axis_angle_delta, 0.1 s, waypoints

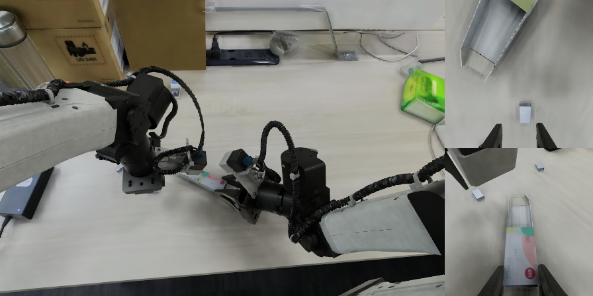R 262 -48 27, 45 76 -47, 84 -53 -5, 31. L 277 98 42, 5 -6 -100, -100 -5 -5, 31. Camera 44 1 543, 52 -9 -85, -9 -99 5

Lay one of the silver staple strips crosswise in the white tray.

right position: 0.7 -0.3 1.1; rotation: 0.20 -0.89 -0.42 3.5; gripper: 2.8
left position: 0.1 0.6 -0.5; rotation: 0.72 -0.49 0.49 2.0; gripper: 3.1
